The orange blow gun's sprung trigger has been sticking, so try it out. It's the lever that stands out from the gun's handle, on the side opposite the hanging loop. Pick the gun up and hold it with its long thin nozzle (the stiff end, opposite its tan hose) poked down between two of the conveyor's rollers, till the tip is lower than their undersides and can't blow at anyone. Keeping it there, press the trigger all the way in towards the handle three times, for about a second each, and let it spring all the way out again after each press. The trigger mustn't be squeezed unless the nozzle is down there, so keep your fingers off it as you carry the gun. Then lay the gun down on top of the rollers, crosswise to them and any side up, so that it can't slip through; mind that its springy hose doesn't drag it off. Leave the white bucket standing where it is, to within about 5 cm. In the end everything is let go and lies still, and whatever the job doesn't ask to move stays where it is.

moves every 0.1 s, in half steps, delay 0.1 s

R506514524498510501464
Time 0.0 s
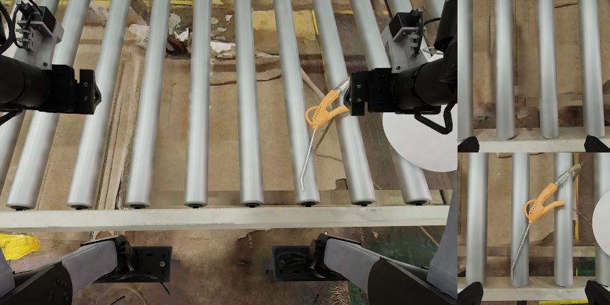C568 R568602323501589546600498501092 L432602322500589546600501498092

R513530547496520502464
R521544570496528505481
R523552583496534505500
R521546579497534504500
R521542579501536502500
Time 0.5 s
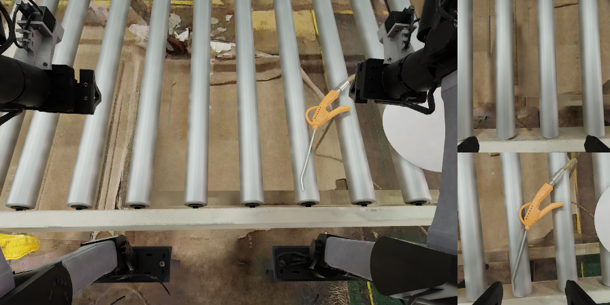C568 R571610334504591540599501488057 L432602322500589546600501498092

R520542578500536500500
R521544579500538500500
R520544582503538501500
R524538585506540499500
R524530586508540498500
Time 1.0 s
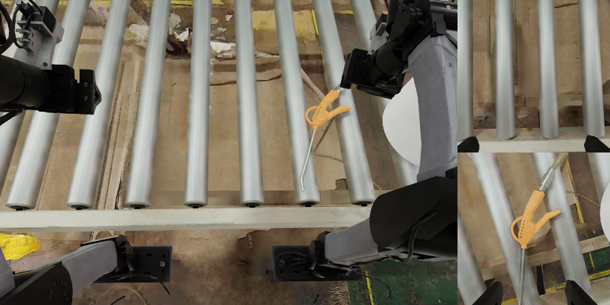C568 R574623346510594533595501468057 L432602322500589546600501498092

R525528588510540497500
R527530587510540497500
R527534583508540498500
R528536580508538498500
R530540579508538498500
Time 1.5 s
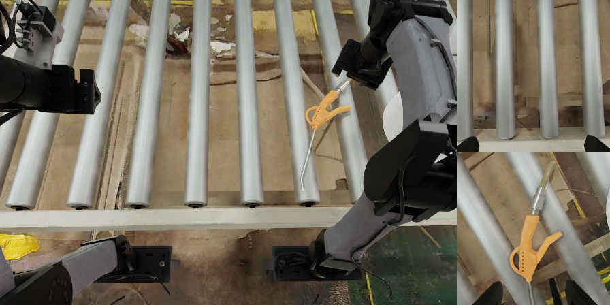C568 R579633361517594530586501448057 L432602322500589546600501498092

R529542573508536498500
R520524553508528498500
R519522542505524497500
R518518536505520497500
R520522539504518495500
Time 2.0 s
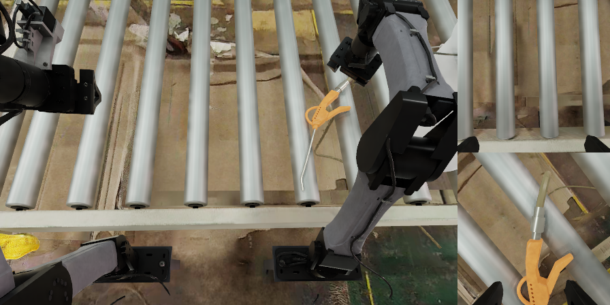C568 R582642370520594528577503436057 L432602322500589546600501498092

R519526533503516496500
R516518526503514496500
R515512521504512495500
R516508519504508495500
R515510517504508495500
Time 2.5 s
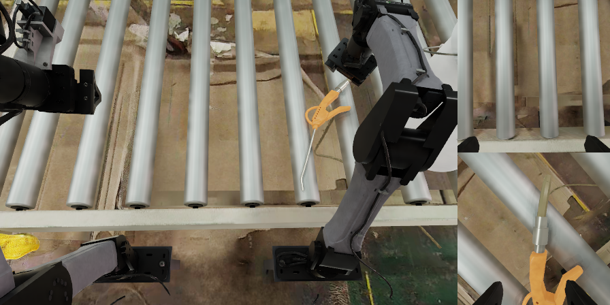C568 R583646373521594527574503432057 L432602322500589546600501498092

R515516515503506496500
R514520513500506496500
R514524509498506496500
R512522505498506496500
R511516503498506496500
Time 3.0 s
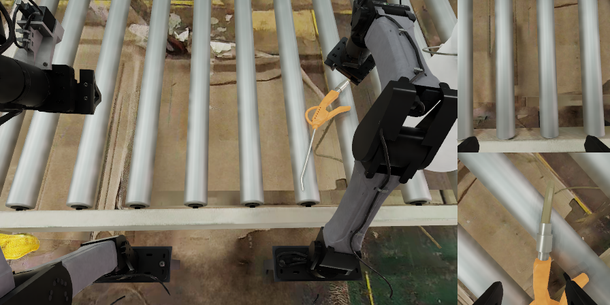C568 R583648375521594528573504432057 L432602322500589546600501498092

R512512501498506496500
R511514499496506497500
R511514499496504497500
R511514499496504497500
R511514499496504497500
R511514499496504497500
R511514499496504497500
R511512499498504496500
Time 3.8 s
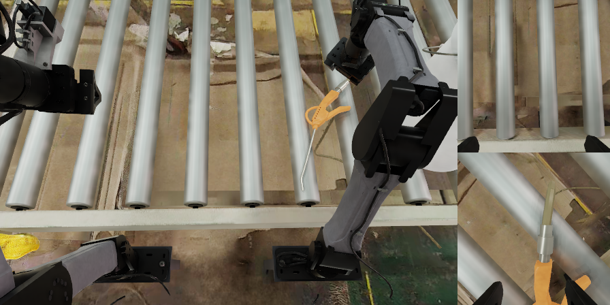C568 R583649375522594528573504432057 L432602322500589546600501498092

R509504500
R507500501
R506500499
R505500497
R505500497
